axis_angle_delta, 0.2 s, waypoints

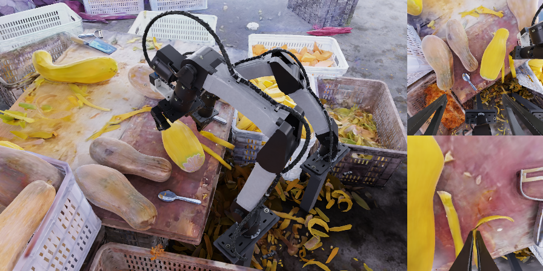R 418 30 350, 18 9 -98, 3 -100 -9, 8. L 274 264 624, 44 -1 -90, 2 -100 2, 93. Camera -281 673 1210, 53 -50 -69, -68 -73 1

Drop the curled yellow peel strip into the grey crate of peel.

right position: -0.6 -2.1 5.6; rotation: 0.24 -0.85 -0.48 0.3; gripper: 0.3
